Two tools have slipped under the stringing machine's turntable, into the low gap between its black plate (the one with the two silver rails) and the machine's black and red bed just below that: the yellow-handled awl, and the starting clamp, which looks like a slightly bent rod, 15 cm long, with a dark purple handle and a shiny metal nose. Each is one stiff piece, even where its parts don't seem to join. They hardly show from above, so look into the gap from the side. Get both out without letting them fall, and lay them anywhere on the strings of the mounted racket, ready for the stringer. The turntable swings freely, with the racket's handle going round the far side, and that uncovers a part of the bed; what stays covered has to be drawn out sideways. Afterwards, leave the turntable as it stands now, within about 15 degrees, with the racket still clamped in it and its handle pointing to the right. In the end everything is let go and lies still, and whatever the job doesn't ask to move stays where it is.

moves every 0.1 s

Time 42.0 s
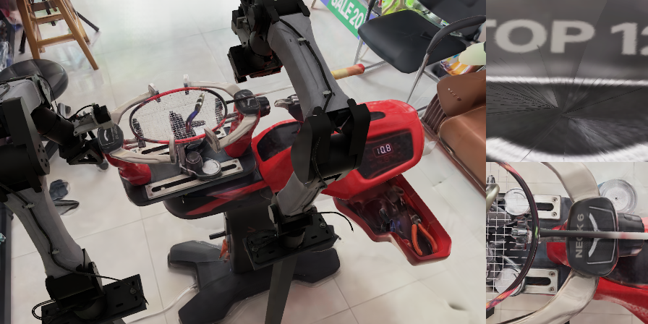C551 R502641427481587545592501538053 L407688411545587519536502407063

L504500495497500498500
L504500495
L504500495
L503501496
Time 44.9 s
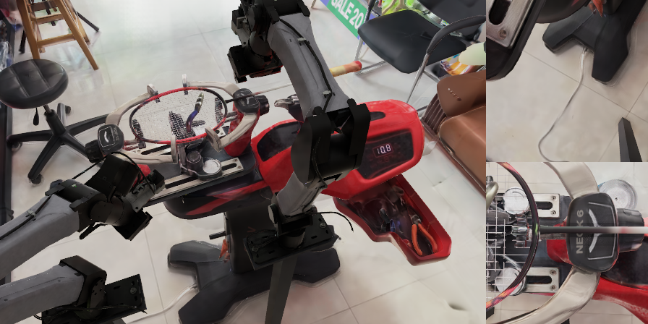C551 R502641427481587545592501538053 L439699368509589545576523439048

L525504537539456483490
L529498541541457480493
L534494544543459478493
L538490546545460475500
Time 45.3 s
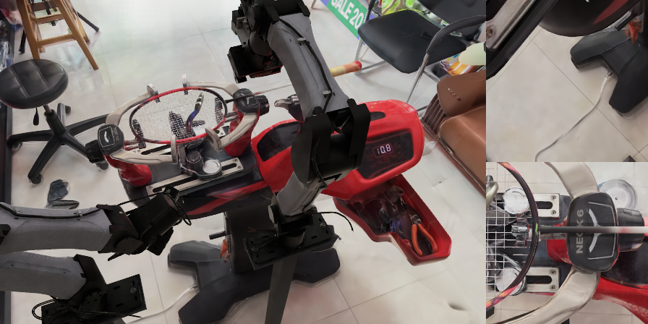C551 R502641427481587545592501538053 L446709369496580559587532462038

L543489548548463472500
L547489549550466470500
L549493549551470469500
L549498548550473468500
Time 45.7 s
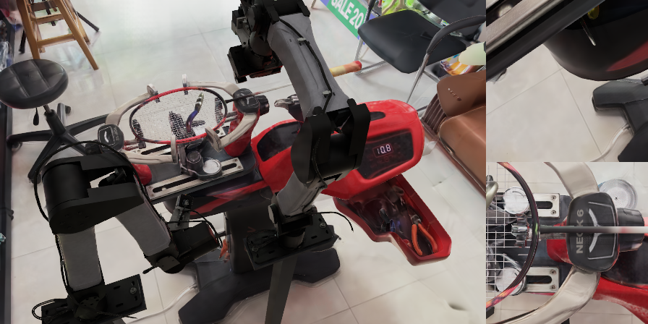C551 R502641427481587545592501538053 L455722377480560578593536496037

L537506541547476470500
L526512536544479472500
L516510529539482476500
L510507524536484478500
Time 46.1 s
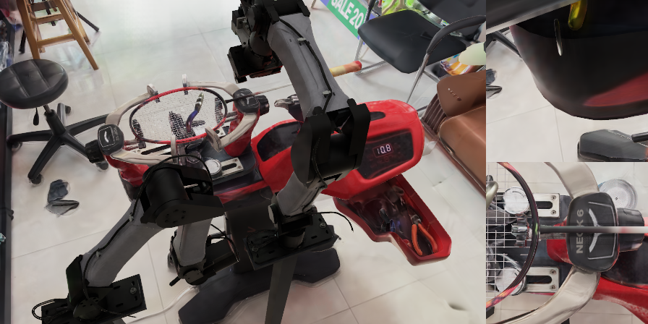C551 R502641427481587545592501538053 L460735383473543586595526517037

L508496520531487481500
L506490516528490484500
L504482512523492487500
L503478511520493489500
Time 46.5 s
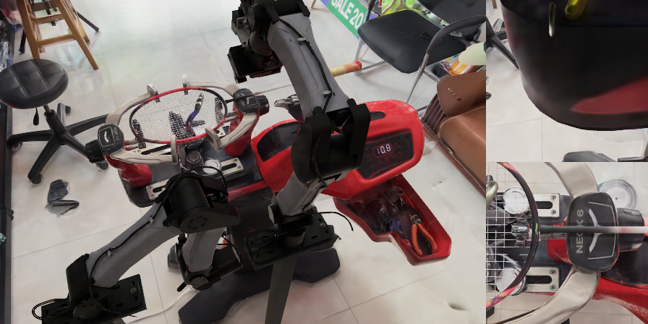C551 R502641427481587545592501538053 L461742386471534589596514526037

L503475510518494491500
L502476509517495492500
L501477508516495493500
L501477508516495493500
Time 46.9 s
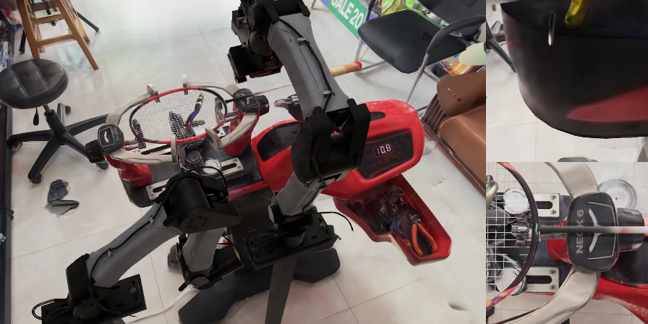C551 R502641427481587545592501538053 L462741386471532590596510527037

L500479507514495494500
L499482506512496496500
L499486504509497497500
L499489503507498499500
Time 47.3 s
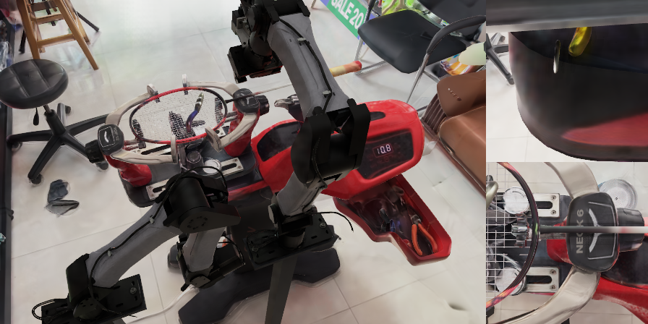C551 R502641427481587545592501538053 L462737388470525592595503530037

L499493502504499500500
L498497501
hold
hold
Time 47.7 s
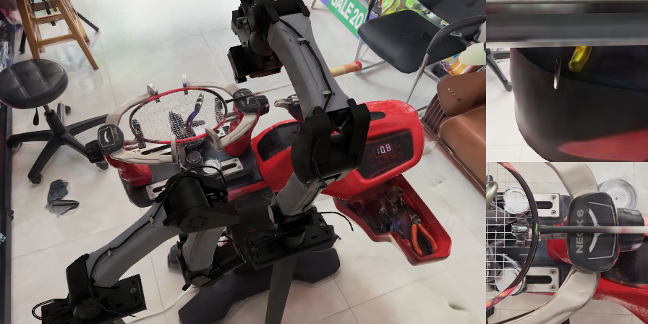C551 R502641427481587545592501538053 L463735389469522593595499532037

hold
hold
L500502499
hold
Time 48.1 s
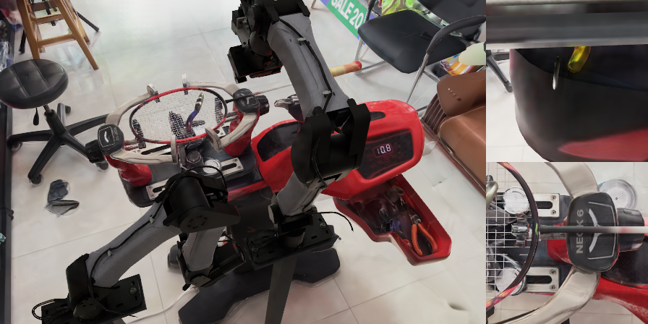C551 R502641427481587545592501538053 L463735389469522593595501531037

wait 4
L498500501
L497499504498500500500
L493496509497501499492
L492493515496501497492
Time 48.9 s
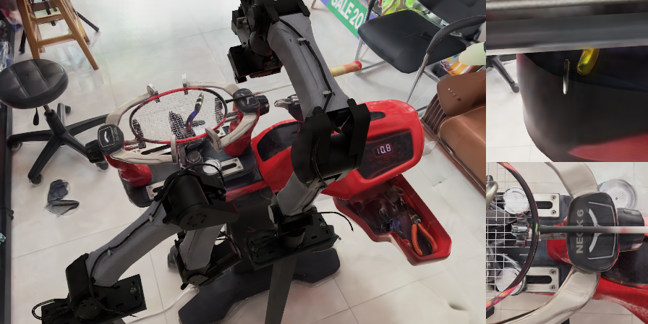C551 R502641427481587545592501538053 L460735389468523592595505532031

L494491521496502496491
L500488525496503494495
L506488527498504493500
L508487527500505492500
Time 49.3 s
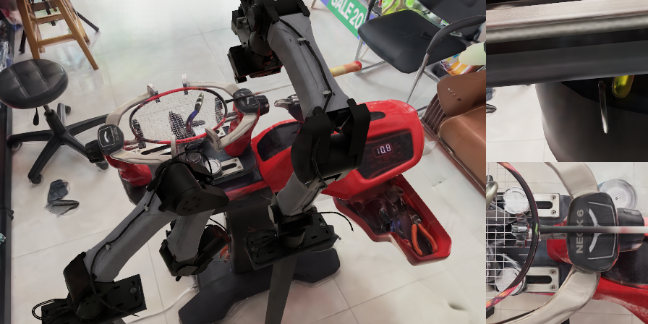C551 R502641427481587545592501538053 L454735394465527590594509534025

L511488526502505492500
L510489525502505493500
L510491521502504494500
L509494519502504494500
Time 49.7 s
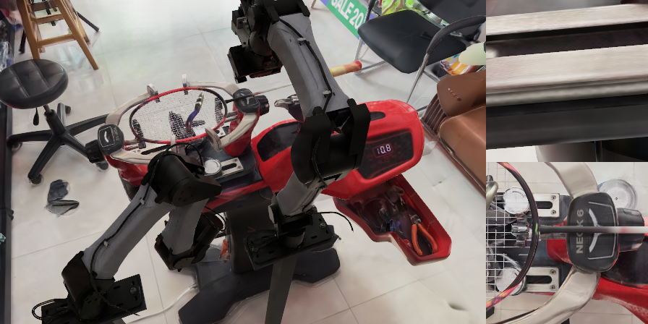C551 R502641427481587545592501538053 L453733401467529590594507533025

L509495515502504495500
L509495514502504494500
L510496512502503495500
L510497510502503495500
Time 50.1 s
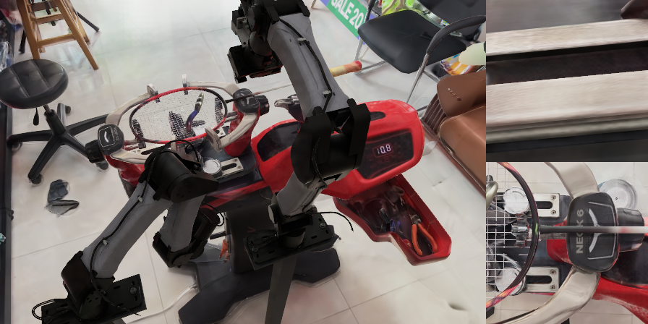C551 R502641427481587545592501538053 L452733403467529590594507532025

L510497508502503495476
L509497507502503494476
L509498506502502494492
L508497506503502494500
